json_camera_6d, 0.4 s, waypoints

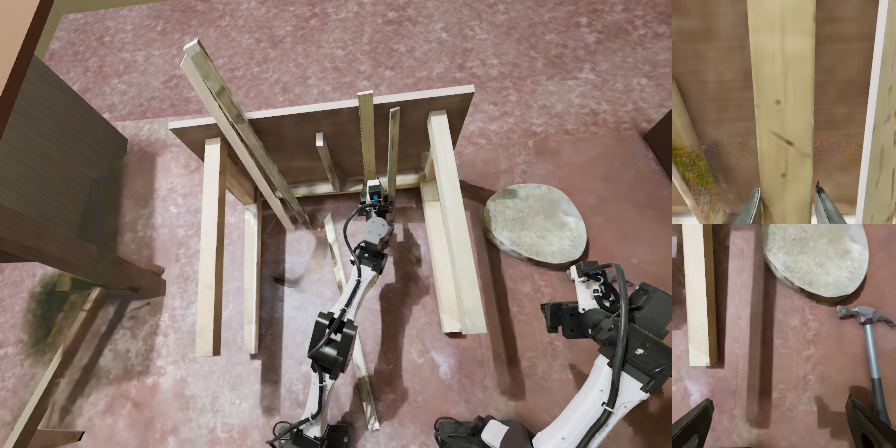R 494 177 771, 12 -10 99, 99 -9 -12, 92. L 101 -119 1039, -8 -94 33, 99 -11 -8, 33. Camera 1150, -14 -39 -91
{"right": {"position": [0.494, 0.177, 0.771], "rotation": [-0.099, -0.991, -0.090, 0.988, -0.087, -0.125], "gripper": 0.092}, "left": {"position": [0.101, -0.119, 1.039], "rotation": [-0.107, -0.321, -0.941, 0.991, -0.109, -0.075], "gripper": 0.033}}

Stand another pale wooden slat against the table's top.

{"right": {"position": [0.494, 0.177, 0.771], "rotation": [-0.099, -0.991, -0.091, 0.988, -0.088, -0.125], "gripper": 0.092}, "left": {"position": [0.098, -0.121, 1.051], "rotation": [-0.082, -0.333, -0.940, 0.995, -0.083, -0.058], "gripper": 0.000}}
